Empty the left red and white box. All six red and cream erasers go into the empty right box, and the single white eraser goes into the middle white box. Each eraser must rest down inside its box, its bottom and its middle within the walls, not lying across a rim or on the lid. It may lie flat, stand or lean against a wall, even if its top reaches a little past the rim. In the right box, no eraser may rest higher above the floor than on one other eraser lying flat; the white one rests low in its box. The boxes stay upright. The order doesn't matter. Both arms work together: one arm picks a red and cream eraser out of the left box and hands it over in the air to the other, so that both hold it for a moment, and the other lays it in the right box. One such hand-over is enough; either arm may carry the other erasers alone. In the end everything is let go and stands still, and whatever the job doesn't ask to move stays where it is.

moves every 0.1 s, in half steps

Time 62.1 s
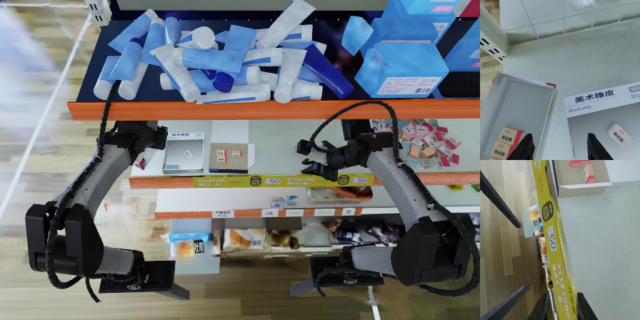C560 R550680348440578517517491598027 L437681377505575566598507484048

L440518501489518505500
L440522503484518504500
L454518504486518504500
L458526501482518502500
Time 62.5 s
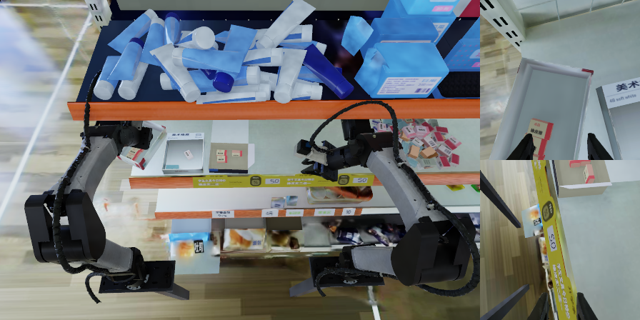C560 R550680348440578517517491598027 L424685378504581558598509481048

L468530498478520503500
L476528499480518500500
L483530496480518500500
L493528495480516500500
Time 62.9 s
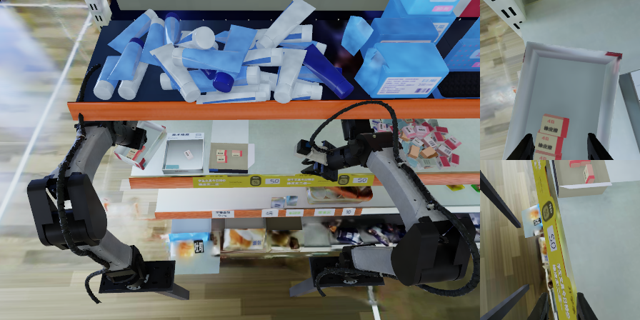C560 R550680348440578517517491598027 L419691378504588547597508476048

L494526497480516500500
L496520497484512498500
L496516497488510499500
L498514498490510499500
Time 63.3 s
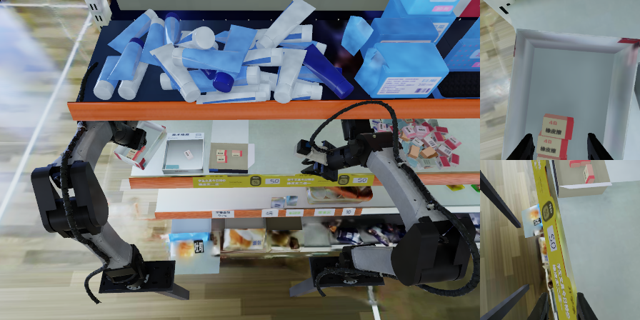C560 R550680348440578517517491598027 L417695378505592538596507471048

L498514502492510499500
L499514504492508499500
L497514504492508499500
L497510504492506499500
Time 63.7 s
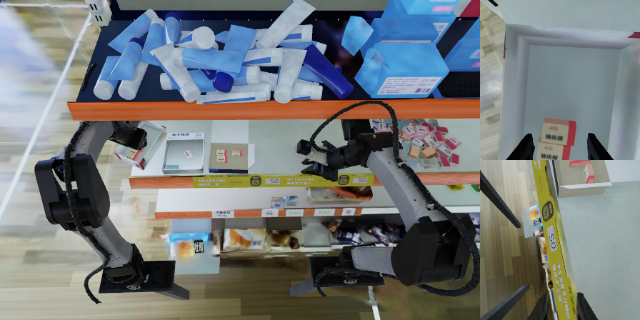C560 R550680348440578517517491598027 L417697379505594533595506469048

L498506502496506499500
hold
hold
hold
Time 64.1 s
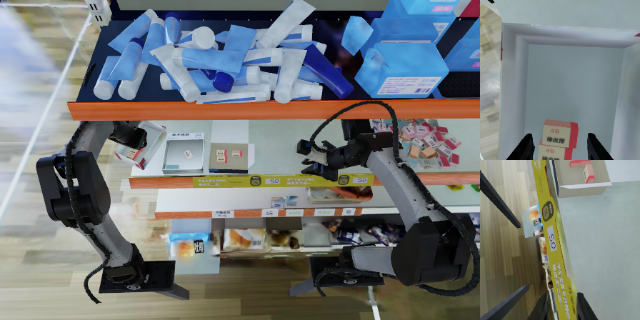C560 R550680348440578517517491598027 L417698379505595531594505468048

hold
hold
L504498500
L506498501
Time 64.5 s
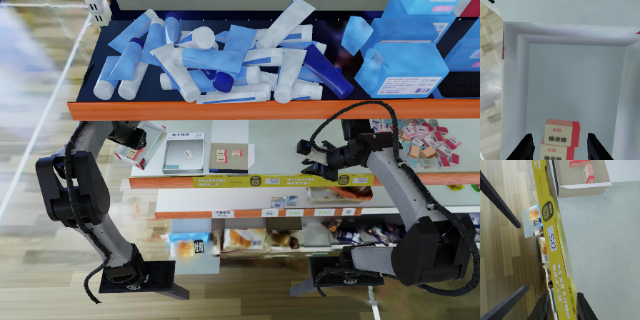C560 R550680348440578517517491598027 L416698379506595531594505467048

L506498501
hold
hold
hold
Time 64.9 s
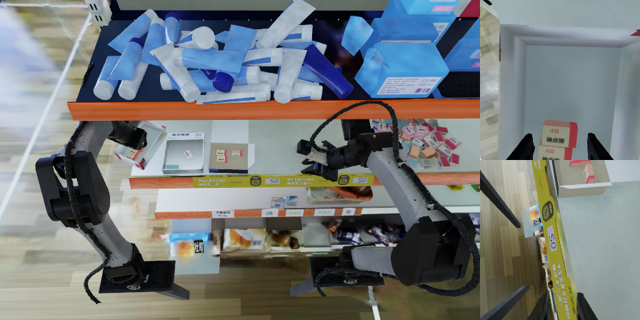C560 R550680348440578517517491598027 L417698379507595531594504466048

hold
L500498502504504500500
L501496506506508497500
L499500506506508497500
L497504504504506498500
L499510504
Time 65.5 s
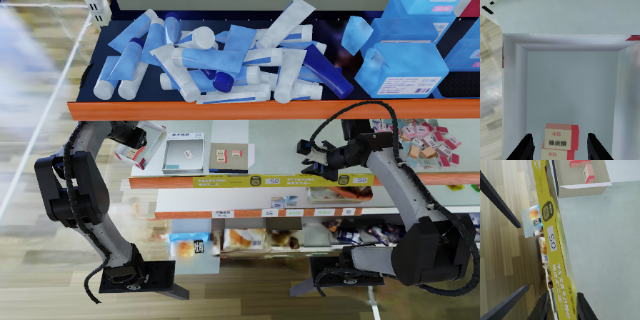C560 R550680348440578517517491598027 L417697380509594534593504463048

L500516504
L500524502
L500530498
L500532496
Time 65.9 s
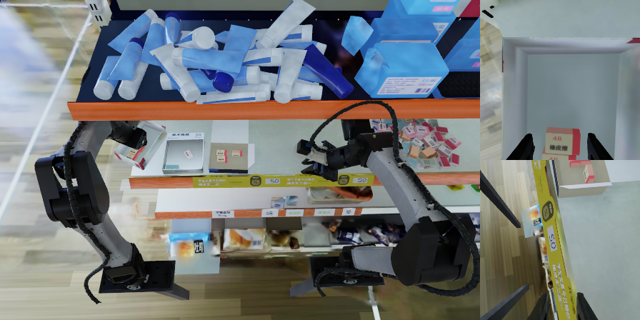C560 R550680348440578517517491598027 L417698381510593535593504463048

L501532494494500501500
L501530492492500501500
L501526492492500501500
L501524492494500501500
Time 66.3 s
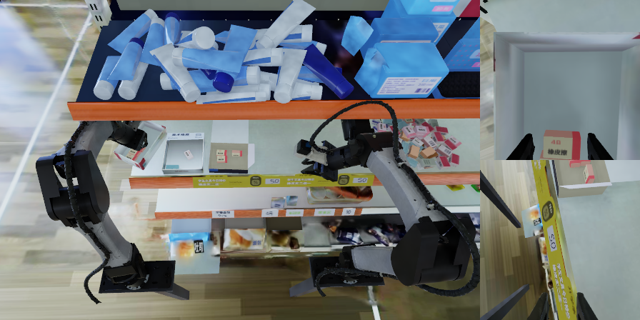C560 R550680348440578517517491598027 L417700381510594534593504463048

L501520492
L501520492
L499516494
L499516494
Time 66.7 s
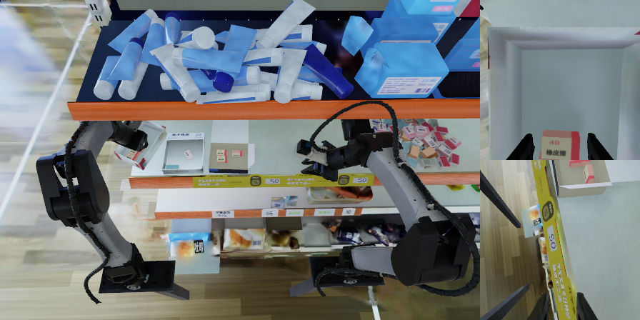C560 R550680348440578517517491598027 L417701380510594533593504463048

L500514496
L500512496
L500508498
hold
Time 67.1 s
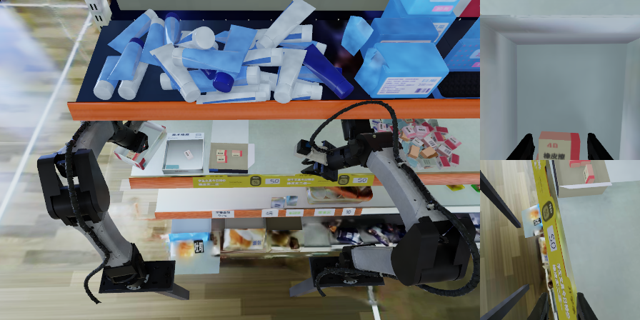C560 R550680348440578517517491598027 L417702379510594532593503463048

hold
hold
hold
hold
L500500500500500500464
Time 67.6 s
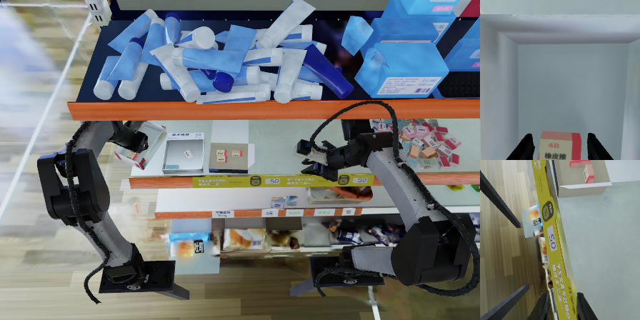C560 R550680348440578517517491598027 L417703379509594532593504463041

L500500500500500500464
L500500500500500500479
L500500500500500500479
L500500500500500500479
L502490502
L505482505502500498490
L504458518514496498490
L506434532526492499490
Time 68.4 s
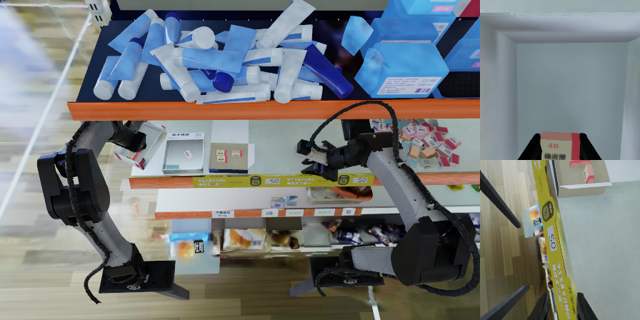C560 R550680348440578517517491598027 L417702380509594532593504463034

L509410543542488497490
L514390549554484497490
L528386531556480495490
L538394515553478491490
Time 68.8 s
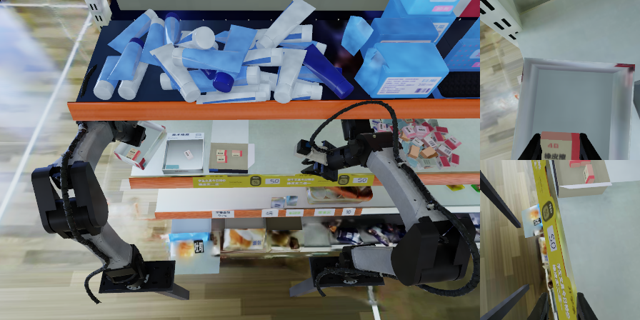C560 R550680348440578517517491598027 L419692383507586550595510471034

L555406503547478486490
L563412500540476483490
L572424499534478480490
L578434496528480478490
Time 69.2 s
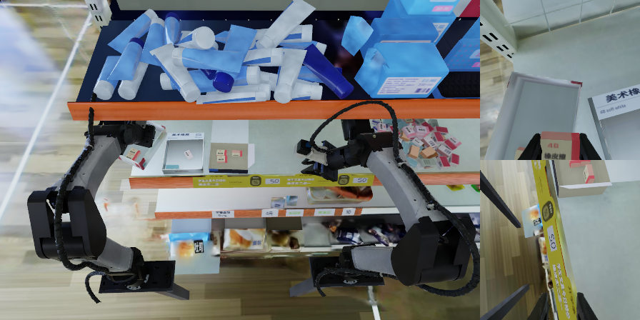C560 R550680348440578517517491598027 L431684381508577563597507479034

L564448496520482481490
L564456494516482482490
L567460492514484480490
L573464487512486480490
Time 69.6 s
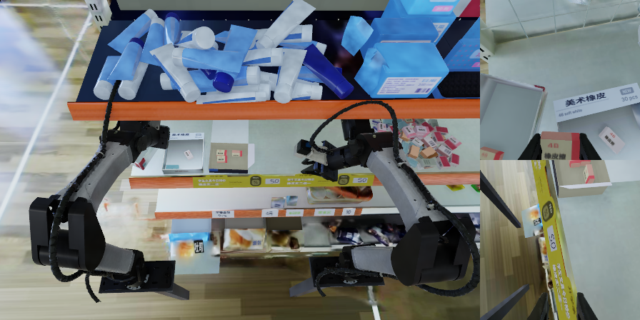C560 R550680348440578517517491598027 L443682378512575565598500483034

L577464486512486480490
L577464486512486482490
L577466486510486483490
L577468484506488485490
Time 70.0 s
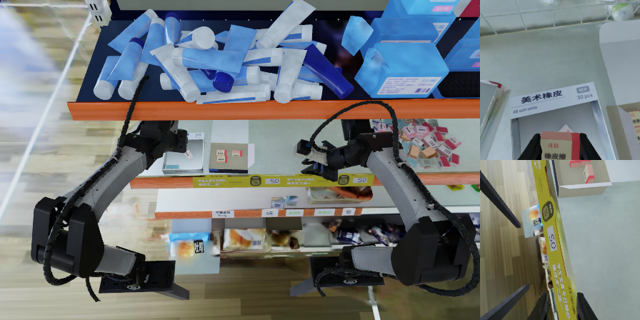C560 R550680348440578517517491598027 L457682375515575565599494484034

L576470483503488488490
L574474483501488488490
L577474484497488490490
L577480486495488493490
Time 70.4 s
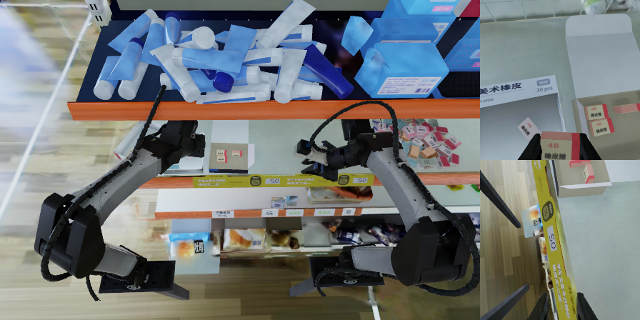C560 R550680348440578517517491598027 L471682370518576562598490485034

L567480490493488495490
L567488490492488497490
L567494490490486499490
L554492493492488499490
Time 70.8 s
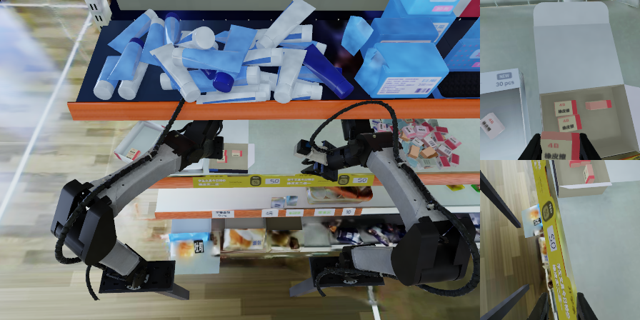C560 R550680348440578517517491598027 L484684367517580557598489486034

L549504492488486503490
L548512494485486506490
L550524498481484510490
L550536494479486511490
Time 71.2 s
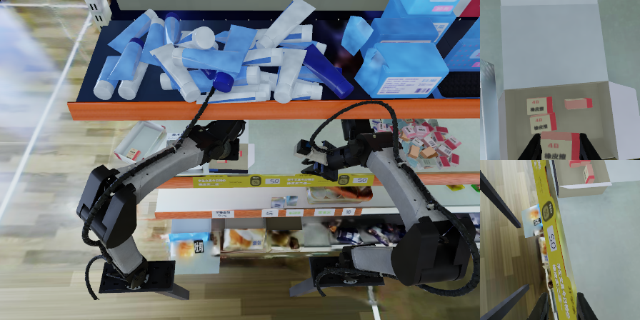C560 R550680348440578517517491598027 L494689367512586549599492490034

L524522495485488510490
L514518496487486510490
L512514501487488510490
L515510504491490509490
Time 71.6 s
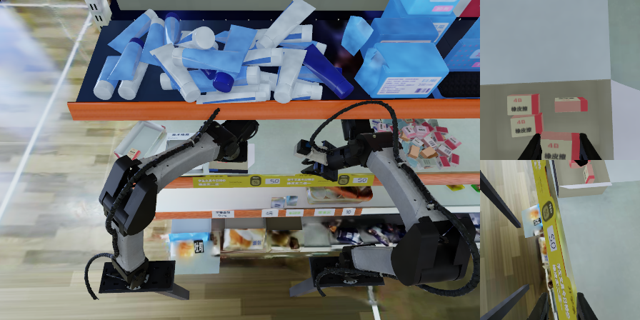C560 R550680348440578517517491598027 L498695367506591541600496495034

L512516499491490509490
L503514496491492509490
L504508500493492507490
L504504501495492507490
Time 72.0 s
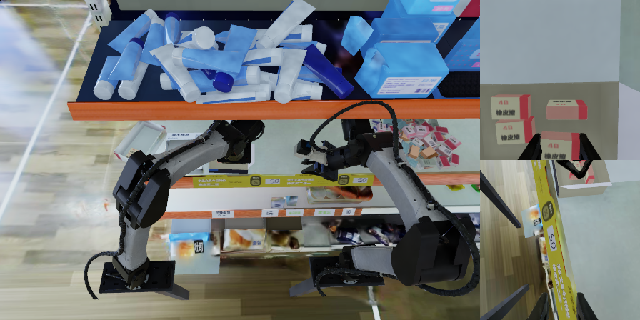C560 R550680348440578517517491598027 L499699366501593536600500497034

L504502501497494504490
L504502503497494504490
L504500501497496504490
L505496505
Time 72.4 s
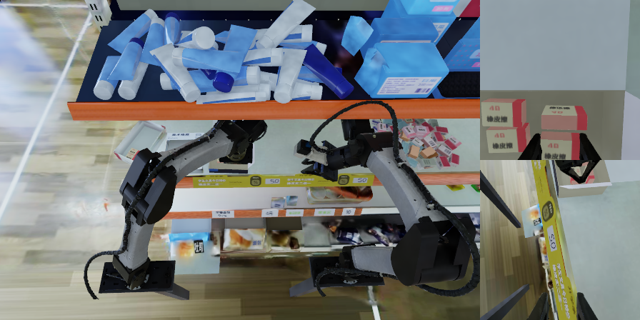C560 R550680348440578517517491598027 L500702367499594533600502498034

L505494507502496500490
L505490505
L505488505
L502488504
L502488504
L502488504
L502488504
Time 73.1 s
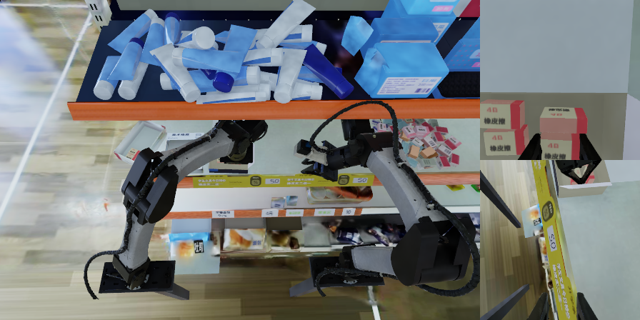C560 R550680348440578517517491598027 L500702367498594533600502499034

L502488504
L502490504
L500496500
hold
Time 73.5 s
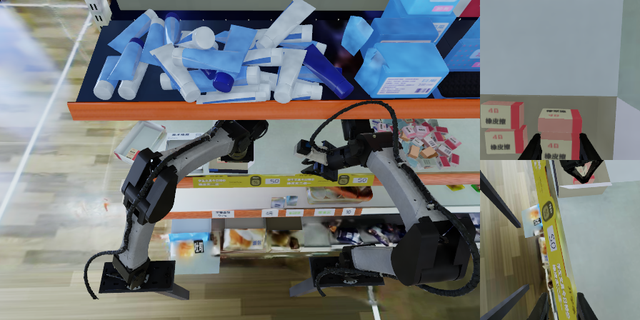C560 R550680348440578517517491598027 L501701368499594534600501500034

hold
hold
hold
hold
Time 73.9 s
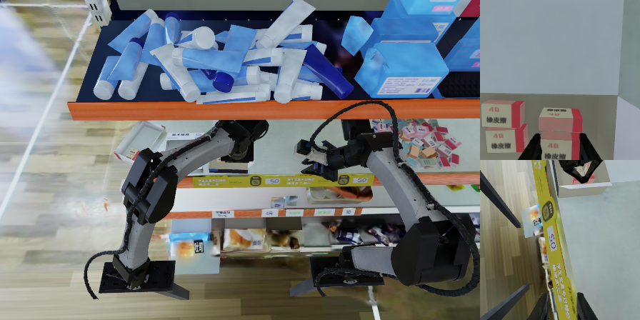C560 R550680348440578517517491598027 L501701368498594535600502500034

L498498500500500502514
L498498500500500502509
L498488500502502500507
L498480500
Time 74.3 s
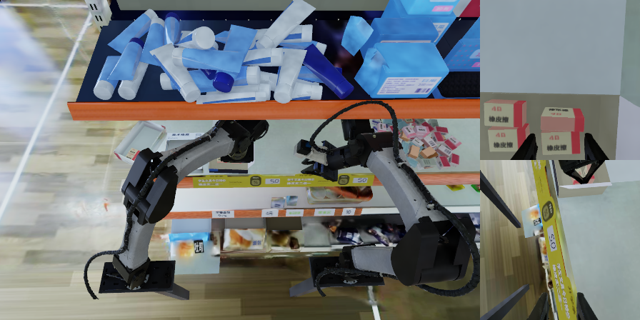C560 R550680348440578517517491598027 L500701368498594535600502500043

L497460508513506494500
L494438517523508493500
L484418520535512490500
L477402523543514487500
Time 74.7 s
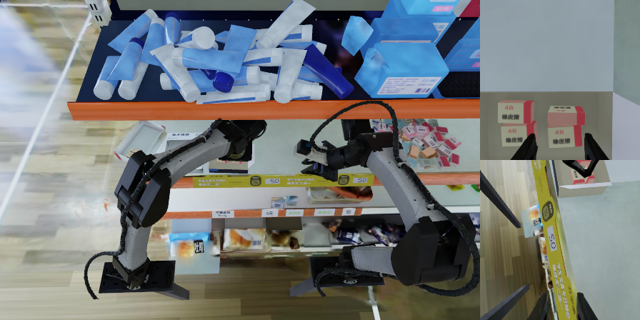C560 R550680348440578517517491598027 L499696368500591542600501497043

L461402523545516486500
L453406524547518488500
L435420528543516493500
L425430527540516495500
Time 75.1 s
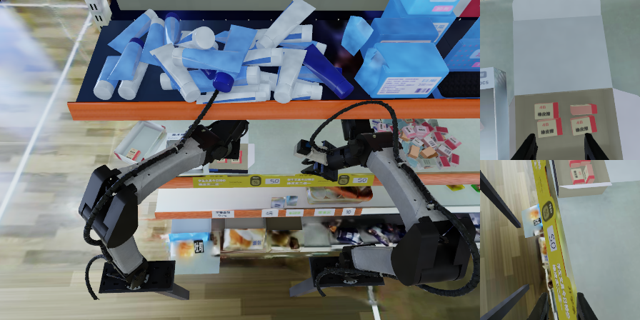C560 R550680348440578517517491598027 L490685369507582557599498490043

L441444527532514496500
L438452522528514499500
L436460518524516497500
L435468512520516498500
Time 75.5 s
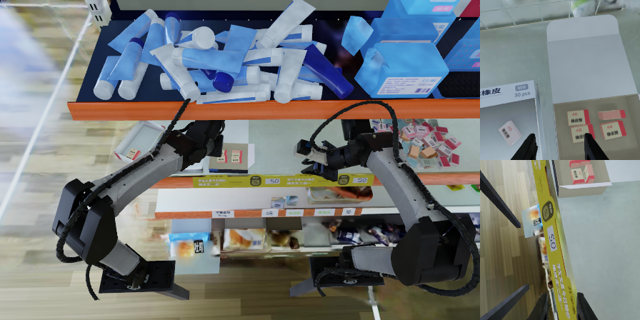C560 R550680348440578517517491598027 L478681371508576564599500487043

L431468513518516498505
L433470512518518498505
L431478509516518498500
L428482507514516498500
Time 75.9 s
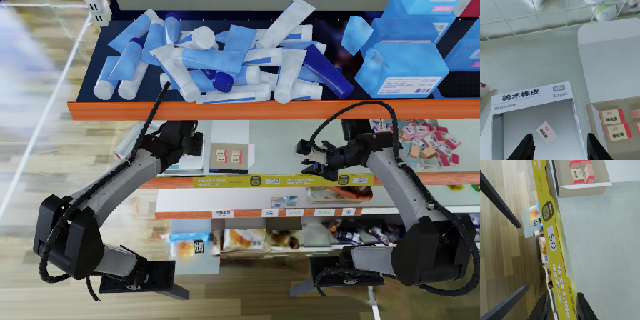C560 R550680348440578517517491598027 L464680372509574567599502484047

L429482509514516500500
L431482509512516501500
L429486509510514503500
L428488507508514503500
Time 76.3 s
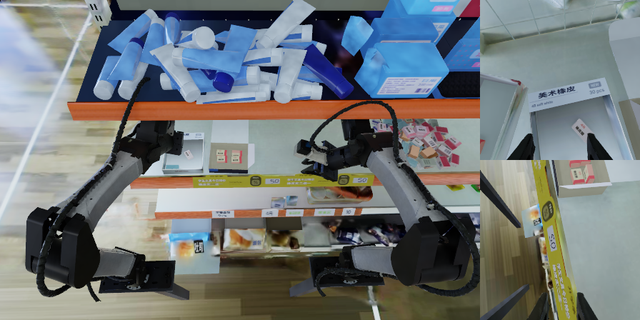C560 R550680348440578517517491598027 L450680373508573568599505484047

L430490507506514503500
L430496503502514504500
L429502499499514504500
L433508494495514505500
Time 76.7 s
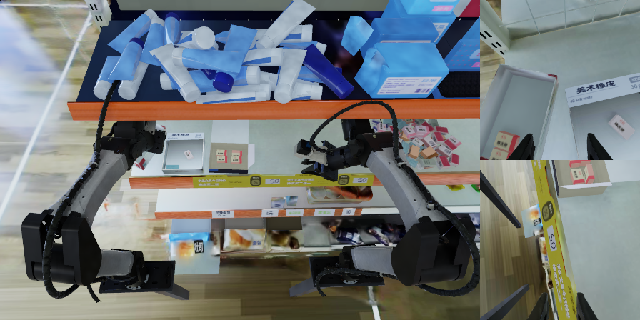C560 R550680348440578517517491598027 L435681374505575566598508484047

L433516494489516505500
L433522498482516504500
L446518501484516504500
L452522500480518502500
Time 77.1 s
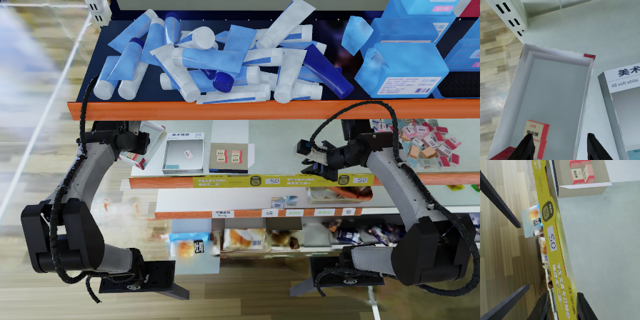C560 R550680348440578517517491598027 L423686373503582557598509482047

L459524497476518501500
L470520500480516500500
L477526497478516501500
L487526494480516500500
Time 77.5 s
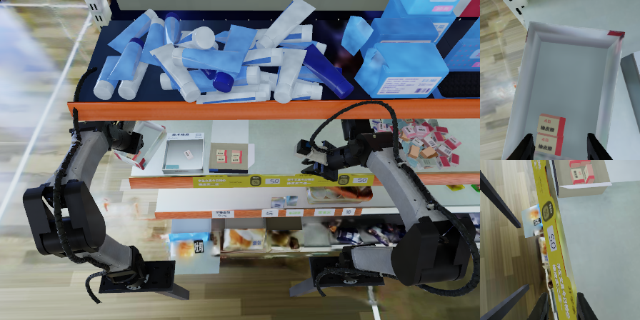C560 R550680348440578517517491598027 L417691373503589545597509476047

L488524497480514500500
L488518497484512498500
L490514499488510499500
L490510503490508499500
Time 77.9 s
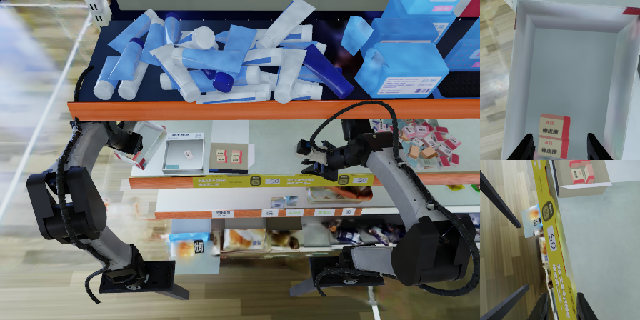C560 R550680348440578517517491598027 L415695373504593536596507471047

L493510505490508499500
L493512507492508499500
L493512507492508499500
L493510505492506499500
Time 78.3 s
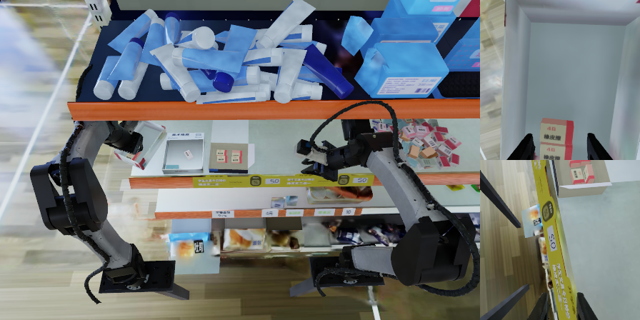C560 R550680348440578517517491598027 L414697374504595530595506468047

L495504505
L496498502
L498496500
L498496502
